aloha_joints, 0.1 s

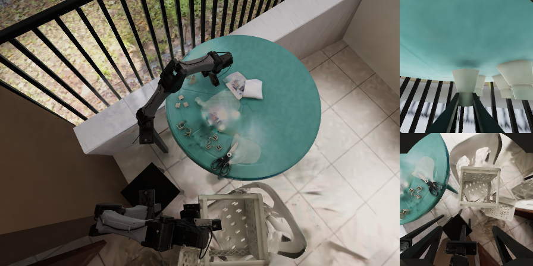R joints -13 77 99 -85 -6 -12, 275 -268 314, 44 3 -90, 3 -100 -2, 92. L joints 29 136 114 -63 -37 91, 363 557 68, -24 56 -79, -88 -47 -7, 24. Camera 279 -166 1180, 2 27 -96, 100 -7 0
[0.511, 2.376, 1.997, -1.107, -0.642, 1.586, 0.26, -0.221, 1.348, 1.721, -1.487, -0.110, -0.212, 1.00]

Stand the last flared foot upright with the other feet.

[0.507, 2.390, 1.967, -1.131, -0.668, 1.594, 0.00, -0.221, 1.348, 1.721, -1.487, -0.110, -0.212, 1.00]
